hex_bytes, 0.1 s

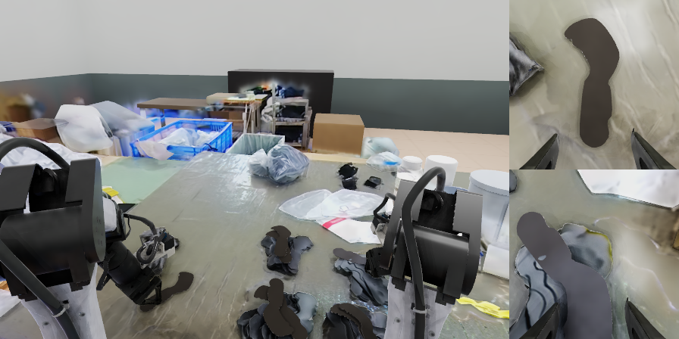R 323 523 626, -9 78 62, 99 0 15, 59. L -246 518 534, 25 92 30, 77 0 -64, 67. Camera 560, 0 37 93, 100 0 0

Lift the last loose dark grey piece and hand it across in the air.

80080080080080080059B7D9815832800800800448
